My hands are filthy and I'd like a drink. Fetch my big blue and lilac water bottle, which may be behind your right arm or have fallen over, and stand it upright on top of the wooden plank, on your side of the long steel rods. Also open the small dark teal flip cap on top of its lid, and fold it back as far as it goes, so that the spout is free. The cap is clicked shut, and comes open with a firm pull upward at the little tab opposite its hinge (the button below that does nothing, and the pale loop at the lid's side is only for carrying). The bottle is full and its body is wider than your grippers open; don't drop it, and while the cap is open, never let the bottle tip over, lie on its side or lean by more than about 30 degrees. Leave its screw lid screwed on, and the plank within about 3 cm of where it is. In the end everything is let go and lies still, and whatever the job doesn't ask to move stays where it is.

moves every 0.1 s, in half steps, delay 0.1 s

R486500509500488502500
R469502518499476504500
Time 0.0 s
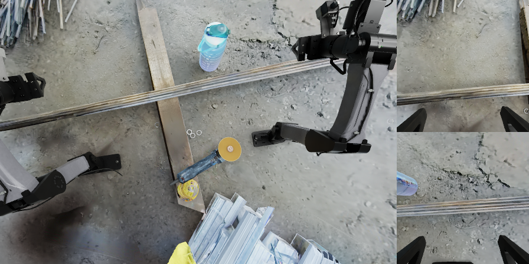C585 R596663335492588546598500518092 L378661298493587548598497518092

R451502528500462508500
R433496534503450513500
R424486536509442516500
R418480535512440517500
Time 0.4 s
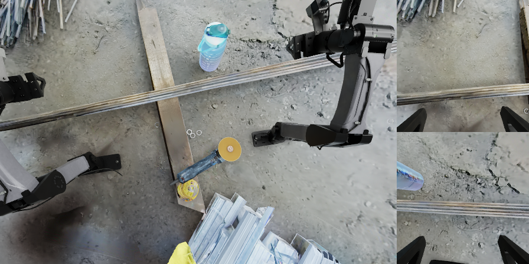C585 R589666340481590540594504534092 L378661298493587548598497518092

R415480532514438520500
R413480531514438520500
R413478530516438522500
R412478527517438522500
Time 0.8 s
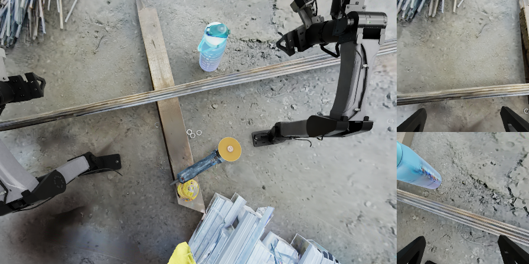C585 R580667344466587536583509555092 L378661298493587548598497518092

R411476523519438525500
R411474521521438525500
R412474519520438527500
R412474517520438529500
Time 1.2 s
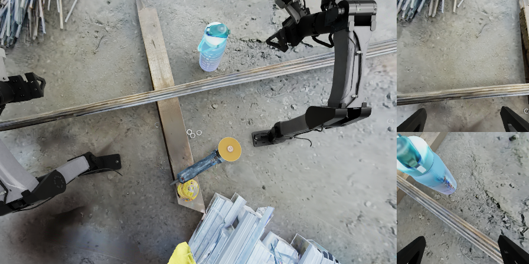C585 R569667349450582528564513576092 L378661298493587548598497518092

R411474513522440530500
R412474509522442532500
R413472505523442534500
R412468507525444536500
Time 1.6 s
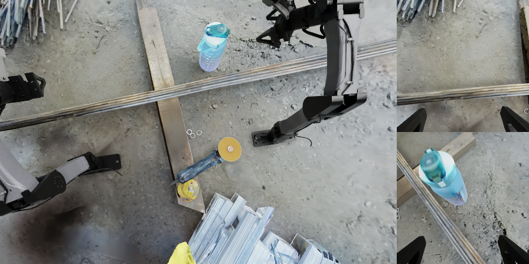C585 R557667352434573517538513592092 L378661298493587548598497518092

R415470505524444538500
R416468501524446540500
R418468498526448541500
R423470495524452540500
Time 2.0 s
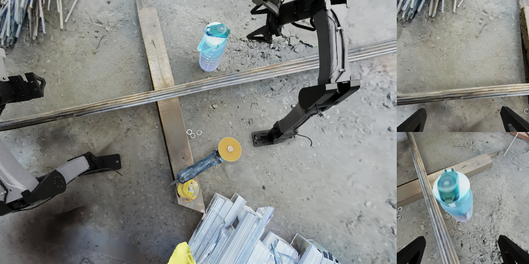C585 R546667354422562506513508599092 L378661298493587548598497518092

R440470493519464533500
R450478493515474526500
R461484491510482521500
R463490492506486518500
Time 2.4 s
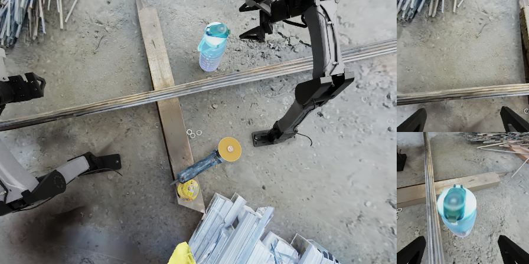C585 R540666355416555500501501600092 L378661298493587548598497518092

R467498491501488515500
R472502489499490514500
R472500489499492512500
R474502488497492512500
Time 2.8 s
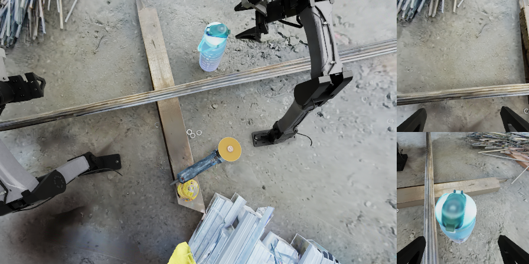C585 R536668355415553498497498600092 L378661298493587548598497518092

R474494488499492512500
R478488487497494512500
R483486486495496511500
R487484485495496511500
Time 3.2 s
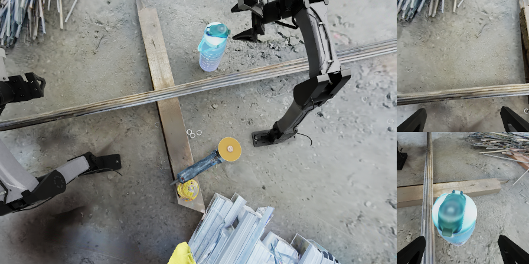C585 R535670356415552498496497600092 L378661298493587548598497518092

R488482483495496511500
R490480481495494511500
R490478481496494509500
R492480482496496507500
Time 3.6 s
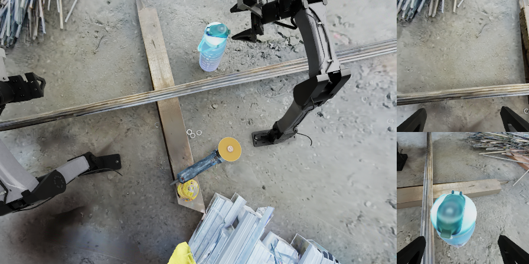C585 R534670356414551498496497600092 L378661298493587548598497518092

R493484486497496505500
R496486489
R502488492
R503492495
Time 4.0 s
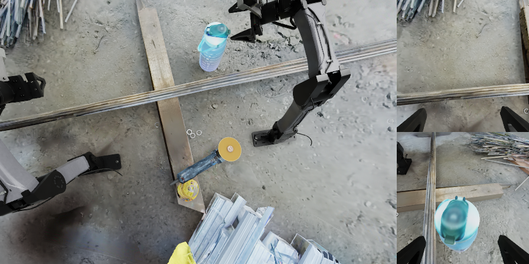C585 R533668354412548495494498600092 L378661298493587548598497518092

R503492497
R502494498
hold
hold
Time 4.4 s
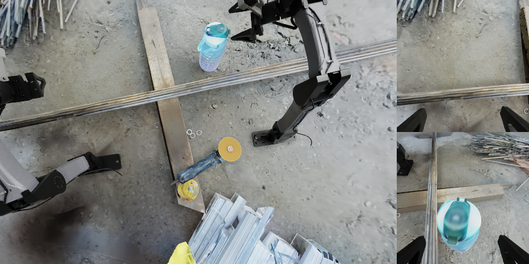C585 R533667354412548495494499600092 L378661298493587548598497518092

hold
hold
R494524501502494500500
R490544500502486500500
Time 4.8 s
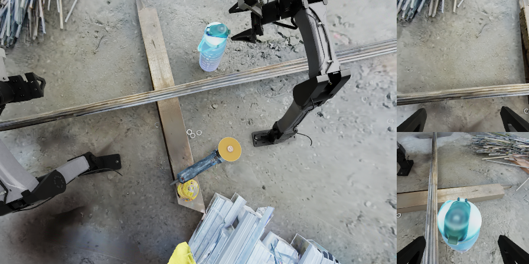C585 R533667353412548495493499600092 L378661298493587548598497518092

R486558497502482500500
R486558499498484500500
R485568503492486498500
R487574503490488498500
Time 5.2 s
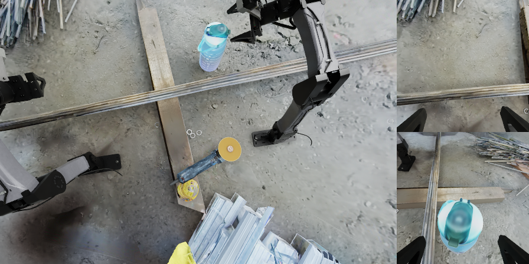C585 R532669353412547492487493599092 L378661298493587548598497518092

R487572503488490497500
R487568501488490497500
R487564503488492499500
R485562503488494499500
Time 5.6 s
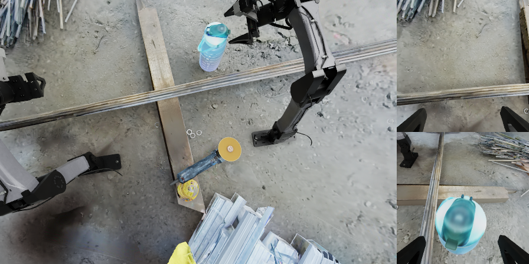C585 R531673353413548489483493598092 L378661298493587548598497518092

R484558500488494499500
R479556501490496498500
R480552506492496498500
R486548509492498498500
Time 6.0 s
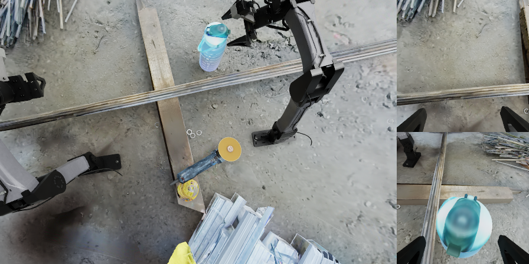C585 R529676351413548486481495598092 L378661298493587548598497518092

R491544512492500498500
R493544513492500498500
R493544511492500498500
R493544511490500498500
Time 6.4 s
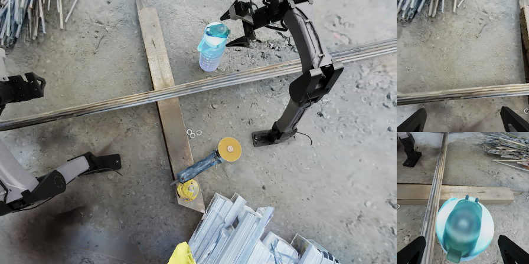C585 R528676352413548486480494598092 L378661298493587548598497518092

R494538509492500498500
R496524507
R498508502
hold
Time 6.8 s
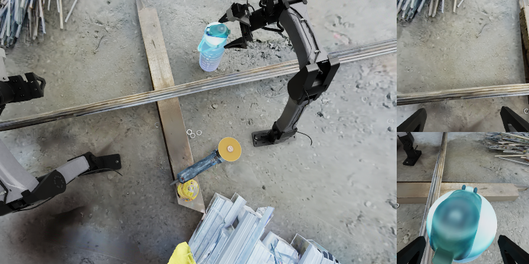C585 R528681353414548484480498598092 L378661298493587548598497518092

hold
hold
hold
R494498499
R486498497
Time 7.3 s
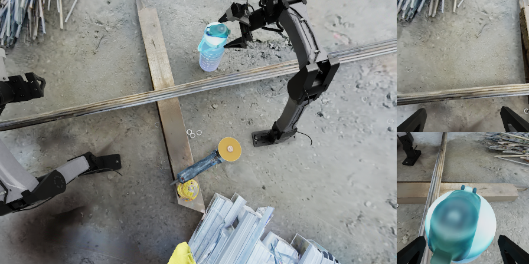C585 R528681353414548484480497598092 L378661298493587548598497518092

R479498495
R475498494
R474494496
R478492499
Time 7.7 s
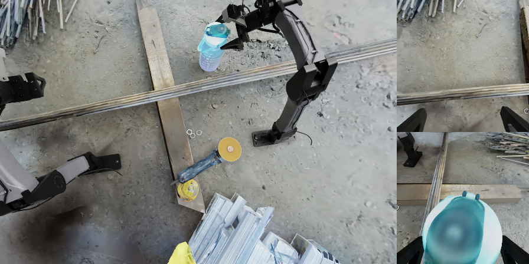C585 R523682352414548482479500598092 L378661298493587548598497518092

R484490500
R485490501
R485488501
R486486499506502499500
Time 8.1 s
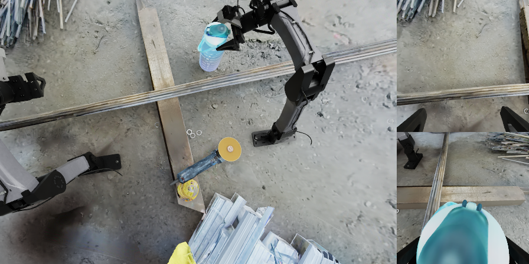C585 R520683351414547481479501598092 L378661298493587548598497518092

R490486500506502499500
R496486501506504499500
R502486502506504499500
R503486503508502500500
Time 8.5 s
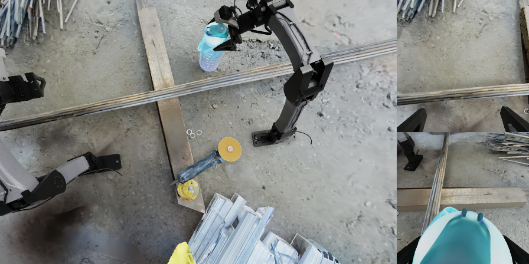C585 R518683351414547481480502598092 L378661298493587548598497518092

R503486503509502498500
R504486501509502498500
R504486501509502498500
R504486501509502498500
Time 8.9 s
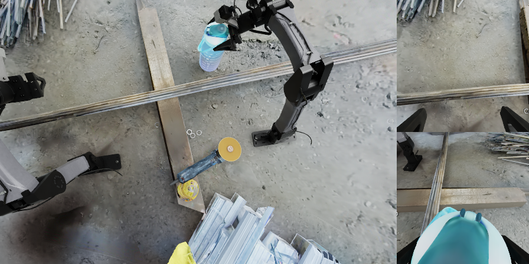C585 R518683351414547482480501598092 L378661298493587548598497518092

R504486499506502499500
R502492498
hold
hold
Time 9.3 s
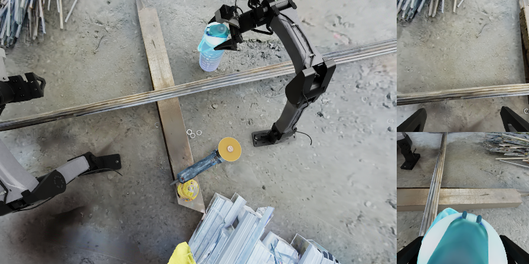C585 R519681351414548484481498598092 L378661298493587548598497518092

hold
hold
hold
R500502500500498500460
R500500500500498500460
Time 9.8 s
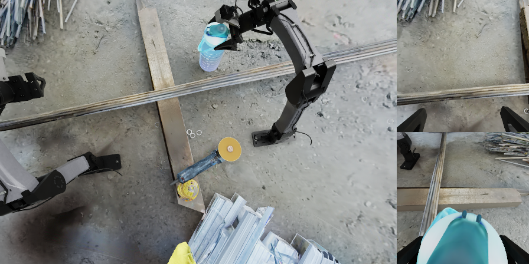C585 R519681351414548484481498598088 L378661298493587548598497518092

R500500500500498500460
R500500502500500500460
R500500502500498500460
R500486502
